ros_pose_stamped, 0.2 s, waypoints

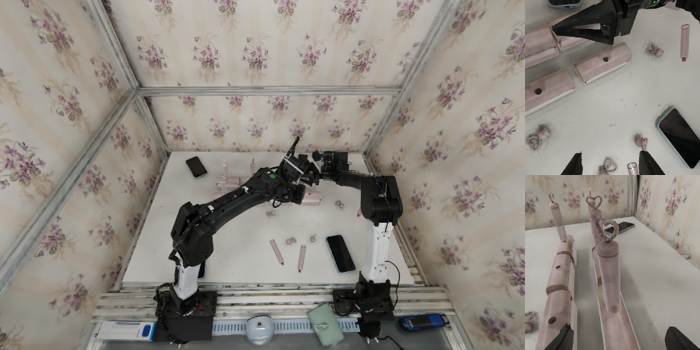R 498 -130 129, 22 96 -19, 97 -24 -6, 69. L 324 -88 206, 38 -45 -81, -50 -83 24, 42. Camera -133 56 875, 63 -2 -77, -2 -100 1
right_pose: {position: {x: 0.4977, y: -0.1301, z: 0.1291}, orientation: {x: -0.617, y: -0.462, z: -0.488, w: 0.410}}
right_gripper: {position: 0.0691}
left_pose: {position: {x: 0.3236, y: -0.0881, z: 0.2056}, orientation: {x: 0.925, y: -0.219, z: 0.248, w: 0.187}}
left_gripper: {position: 0.0418}

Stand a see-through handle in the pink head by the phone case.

right_pose: {position: {x: 0.4858, y: -0.1493, z: 0.1462}, orientation: {x: -0.660, y: -0.458, z: -0.470, w: 0.367}}
right_gripper: {position: 0.0636}
left_pose: {position: {x: 0.2826, y: -0.0868, z: 0.1756}, orientation: {x: 0.957, y: -0.198, z: 0.159, w: 0.139}}
left_gripper: {position: 0.0416}
